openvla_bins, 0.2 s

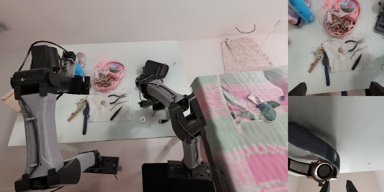R 117 49 840, 52 33 79, -3 -92 40, 26. L -268 -45 602, 1 -4 100, 100 6 0, 92. Camera 827, 0 -46 -89

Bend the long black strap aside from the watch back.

130 131 133 127 128 128 73 128 128 128 128 128 128 255
